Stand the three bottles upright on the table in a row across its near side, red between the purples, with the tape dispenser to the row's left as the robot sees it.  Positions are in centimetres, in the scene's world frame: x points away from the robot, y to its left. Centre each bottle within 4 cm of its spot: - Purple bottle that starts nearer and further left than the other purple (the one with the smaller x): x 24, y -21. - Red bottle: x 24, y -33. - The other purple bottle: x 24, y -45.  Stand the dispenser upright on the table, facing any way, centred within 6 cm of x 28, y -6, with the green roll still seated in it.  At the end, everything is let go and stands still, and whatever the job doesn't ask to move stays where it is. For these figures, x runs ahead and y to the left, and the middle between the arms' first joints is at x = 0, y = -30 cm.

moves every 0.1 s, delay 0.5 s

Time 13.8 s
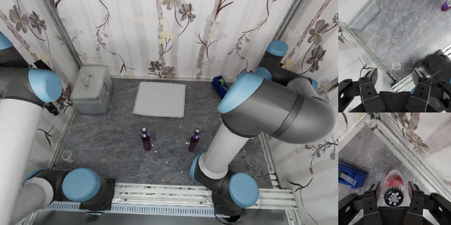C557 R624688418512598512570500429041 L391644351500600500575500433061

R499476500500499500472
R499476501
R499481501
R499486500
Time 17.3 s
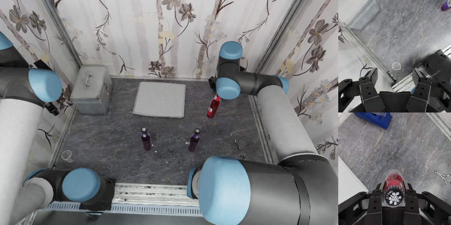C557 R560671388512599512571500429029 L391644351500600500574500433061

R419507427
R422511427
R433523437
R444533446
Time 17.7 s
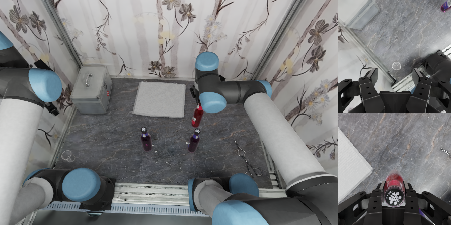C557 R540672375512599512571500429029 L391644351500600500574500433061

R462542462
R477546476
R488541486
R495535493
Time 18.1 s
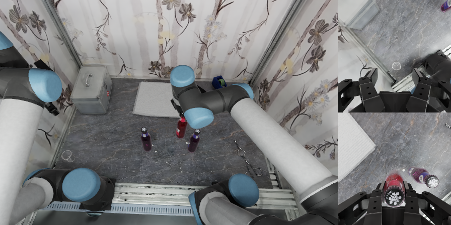C557 R517673357511599512571501429029 L391644351500600500574500433061

R498524497
R500516498
R501510499500501499533
R501507499500501499533
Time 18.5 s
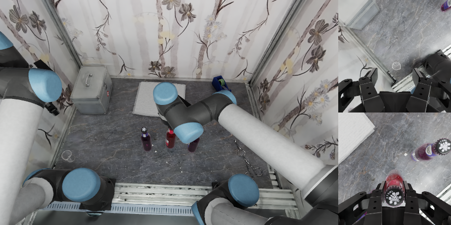C557 R507682348511599512571501429029 L391644351500600500574500433061

R501505500500501499533
R501504500500500499533
R501504500500500499531
R501503500500500499516
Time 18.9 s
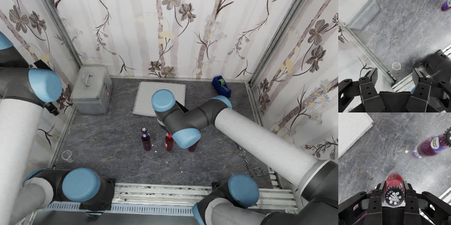C557 R507686348511599512571501429029 L391644351500600500574500433061

R501502499
hold
hold
hold
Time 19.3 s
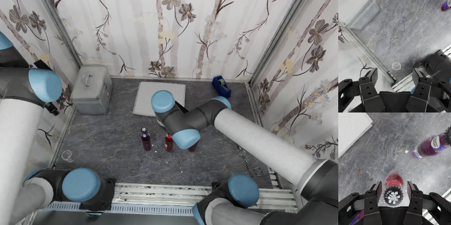C557 R507687348512598513570501429053 L391644351500600500574500433061

hold
R500492500500500500524
R500484500500500500524
R502467503500500500524
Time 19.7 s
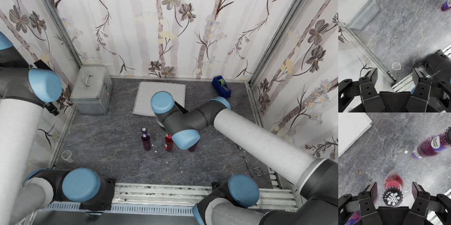C557 R507688348513598513570500429061 L391644351500600500574500433061

R504452506500500501524
R516451524500502501516
R529455541500503501500
R543472559500510501500
R553487573500517502500
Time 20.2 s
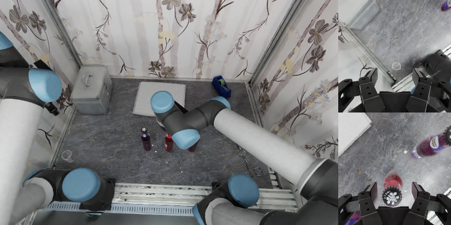C557 R507687347513598512570499429065 L391644351500600500574500433061

R560501581499527502500
R564511586499536503500
R566517589498545504500
R567520590499552504500
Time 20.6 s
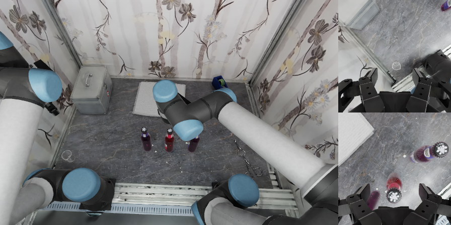C557 R510677352513598512570499428085 L391644351500600500574500433061

R566521589499557505500
R565521587499561505500
R563521585500563506500
R562521584501564506500
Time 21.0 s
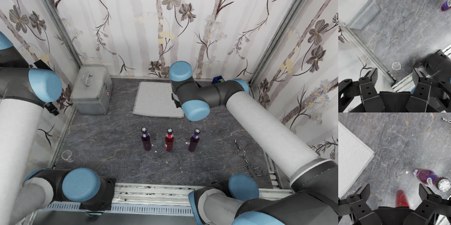C557 R524676369514599508554499416085 L391644351500600500574500433061

R562521584502565506500
R562521584502565505500
R564521586503564505500
R565522588503563505500
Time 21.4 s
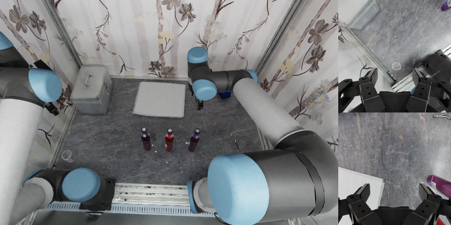C557 R542682392512599500505499400085 L391644351500600500574500433061

R566522589504559504500
R567523590504555504500
R567524590504547503500
R567526589503540502500
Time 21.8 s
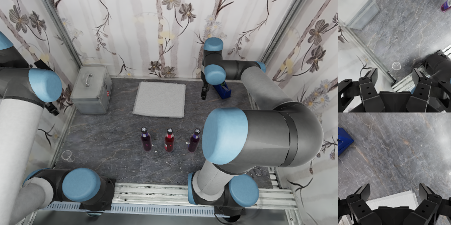C557 R557687411506600497453500412085 L391644351500600500574500433061

R560528580503529501500
R554529571502520501500
R541528553501512500500
R529525538501507500500
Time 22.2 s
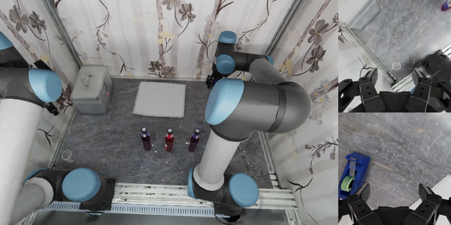C557 R573692431502600498417500444085 L391644351500600500574500433061

R519518524501504500500
R511512514
R507506508
R505503505
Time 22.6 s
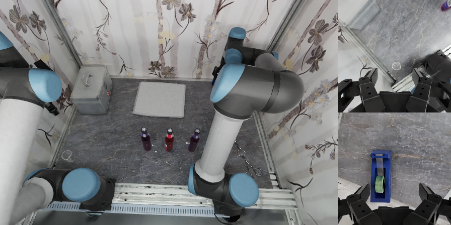C557 R586698447500600499407500463085 L391644351500600500574500433061

R504501503
R503500503
R502500502
R502500501
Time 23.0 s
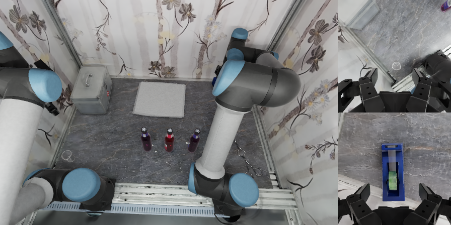C557 R592703454500600500406500467085 L391644351500600500574500433061

R501500501
hold
hold
hold
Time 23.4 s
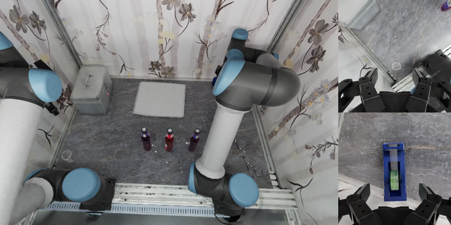C557 R592704455500600500405500467085 L391644351500600500574500433061

hold
R499507499499499500500
R499514499499498500500
R498532499499496500500
R498548499500495500500
R498555498500496500500
R497558498500497500500
R497550498
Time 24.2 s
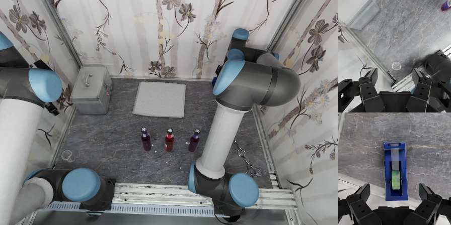C557 R593704455500600500405500467085 L391644351500600500574500433061

R497541498
R497527498499499500492
R497516498499499500492
R497506498499499500477
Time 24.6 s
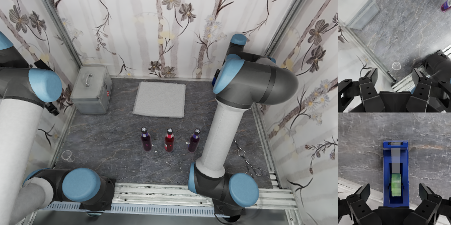C557 R593713455500600500406500465085 L391644351500600500574500433061

R498500498500499500477
R498496498500499500462
R498493498500499500465
R498490498500500500460
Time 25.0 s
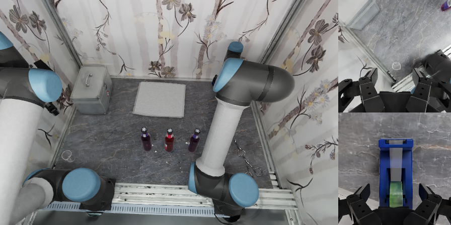C557 R593723455500600500407500464085 L391644351500600500574500433061

R498487498500500500460
R498483499500500500460
R499477500500500500460
R499475501501500500460
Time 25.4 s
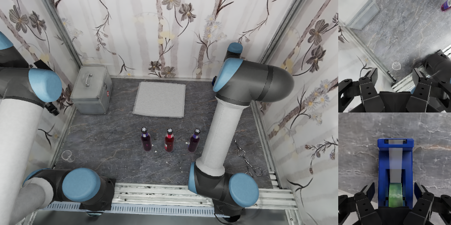C557 R593724455500600500407500463062 L391644351500600500574500433061

R499474501
R499479501
R499483501
R500487501
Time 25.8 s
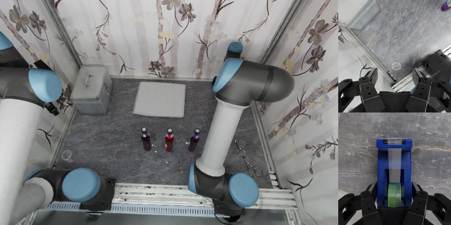C557 R592722454500600499407499463056 L391644351500600500574500433061

R500490501
R500491501
R500492502
R500493502
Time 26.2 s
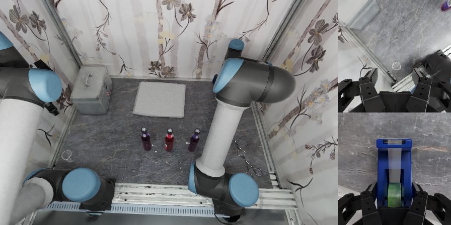C557 R592718454500600499407499463056 L391644351500600500574500433061

R500495501
R500497501
hold
hold
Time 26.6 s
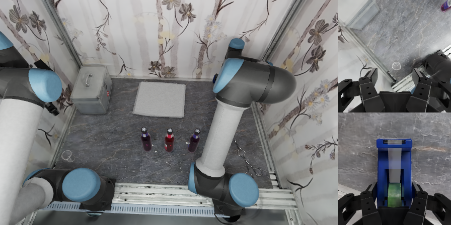C557 R592717454500600499407499463056 L391644351500600500574500433061

hold
hold
hold
R497495498
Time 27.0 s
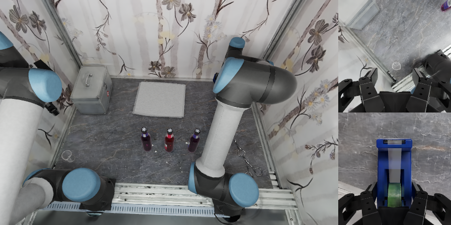C557 R592715455500600500407500463056 L391644351500600500574500433061

R495488497
R477480487
R459473477
R438475465
R422480455
R412488449
R406493445
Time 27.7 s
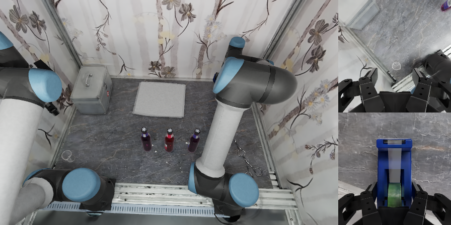C557 R592714454500600500407500463056 L391644351500600500574500433061

R403497443
R402499442
R401500441
R401500441
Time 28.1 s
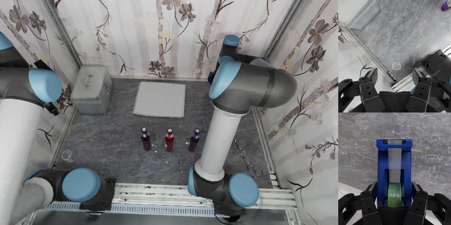C557 R579708448500600500407500463056 L391644351500600500574500433061

R401501441
R401501441
R401501441
R402501441
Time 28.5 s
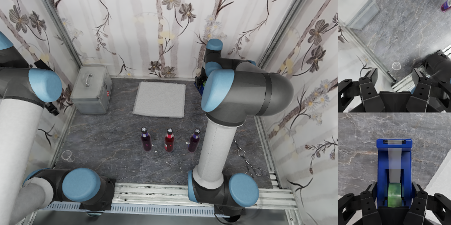C557 R555707436500600500407500463056 L391644351500600500574500433061

R402501440
R403501440
R403501438
R404501437
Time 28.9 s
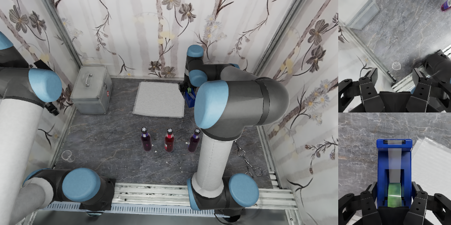C557 R528707422500600500407500463056 L391644351500600500574500433061

R405501435
R407501434
R408502432
R410502430
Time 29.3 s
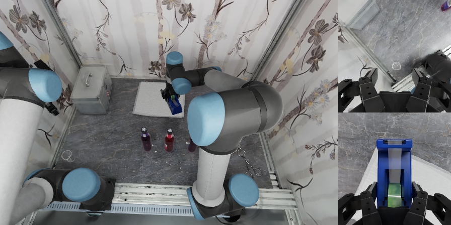C557 R507707411500600500407500463056 L391644351500600500574500433061

R412503427
R414503425
R418506423
R421509422
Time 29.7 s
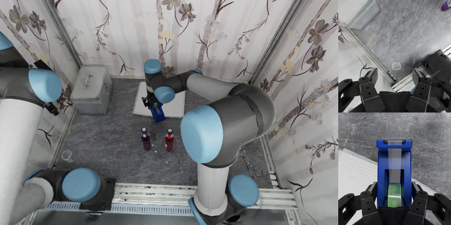C557 R483706397500600501407500463056 L391644351500600500574500433061

R434522432
R445534441
R463543459
R477549474
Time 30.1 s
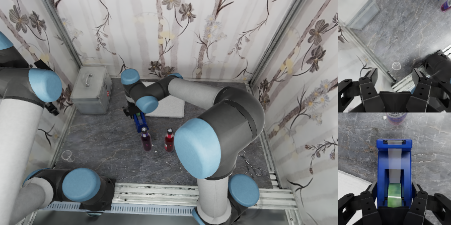C557 R458706379499600501407500463056 L391644351500600500574500433061

R487543486
R494537492
R498527495
R500519497
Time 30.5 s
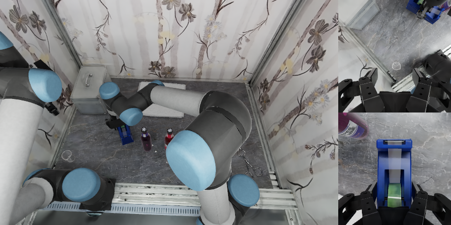C557 R443709365499600500407500463056 L391644351500600500574500433061

R501512498499500499529
R502508498499500499529
R502507498499500499529
R502505498499500499529
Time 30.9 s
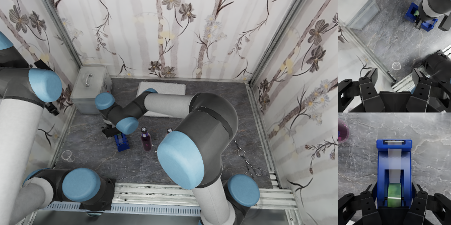C557 R438718361499600501407500463056 L391644351500600500574500433061

R501504499499500499529
R501503499499500500514
hold
hold
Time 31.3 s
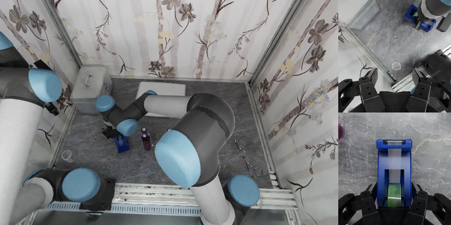C557 R438721361500600500407500463056 L391644351500600500574500433061

hold
hold
hold
hold
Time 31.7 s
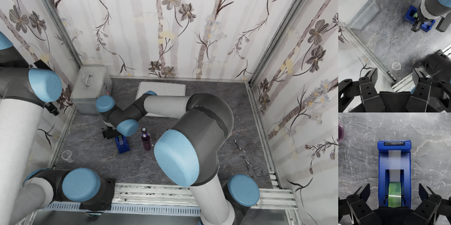C557 R438722361500600499407500463085 L391644351500600500574500433061

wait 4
R500491500
R500484500501500499500
R500464500
R499445500
R499434500
R499428500
R499438499
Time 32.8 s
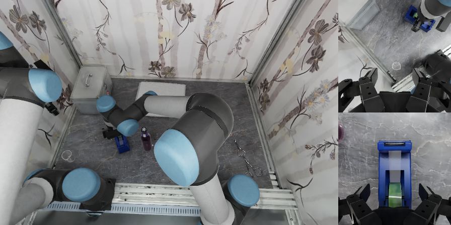C557 R439722360500600499407499463085 L391644351500600500574500433061

R499449499
R499465499
R498477499
R498486499
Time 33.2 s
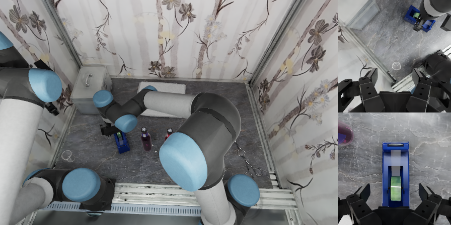C557 R439710361501600499407501464085 L391644351500600500574500433061

R498491499
R498494499
R499495499
R499496499
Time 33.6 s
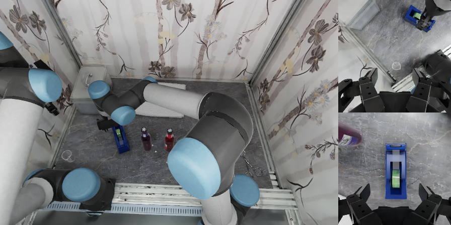C557 R439699361501600499407501464085 L391644351500600500574500433061

R499497499
hold
hold
hold
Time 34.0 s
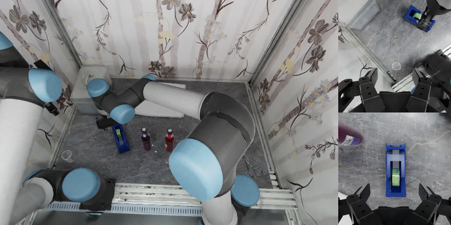C557 R439698361501600500407501464085 L391644351500600500574500433061

hold
hold
hold
hold
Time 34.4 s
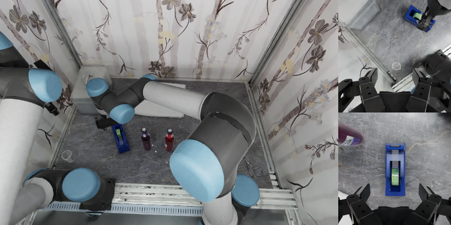C557 R438697360501600500407501463085 L391644351500600500574500433061

hold
hold
hold
hold
